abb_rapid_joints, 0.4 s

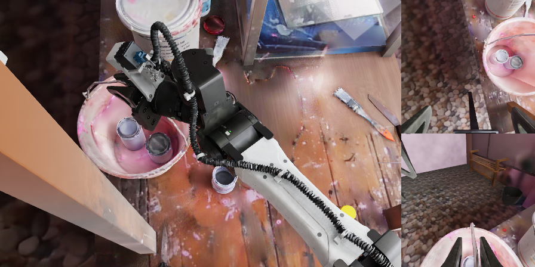R joints 46 121 109 -5 -27 -7, 374 195 302, 26 93 -26, 96 -27 -2, 21. L joints 12 78 98 -84 7 11, 277 349 316, 45 -3 -89, -1 -100 2, 94. Camera 89 6 863, 36 6 -93, 16 -99 0
T_ROB_R: MoveAbsJ [46.4,121.0,109.4,-5.4,-26.9,-6.9], vmax, fine, tool0;
T_ROB_R: g_MoveTo 21.0;
T_ROB_L: MoveAbsJ [12.2,77.9,98.2,-84.2,7.1,11.0], vmax, fine, tool0;
T_ROB_L: g_MoveTo 94.0;

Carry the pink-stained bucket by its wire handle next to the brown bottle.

T_ROB_R: MoveAbsJ [46.4,120.6,109.2,-5.2,-26.8,-6.9], vmax, fine, tool0;
T_ROB_R: g_MoveTo 19.6;
